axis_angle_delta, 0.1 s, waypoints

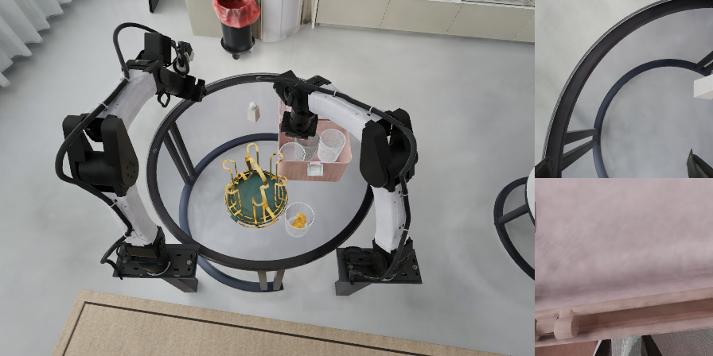R 385 -77 93, 24 -2 -97, -15 -99 -2, 19. L 488 256 185, 61 -19 -77, -29 -96 0, 91. Camera -182 8 833, 49 0 -87, 2 -100 1

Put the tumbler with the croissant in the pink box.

right position: -1.0 -0.2 4.5; rotation: 0.61 -0.78 0.15 5.1; gripper: 1.8
left position: 0.0 0.0 0.0; rotation: 0.95 -0.32 -0.04 0.6; gripper: 9.1
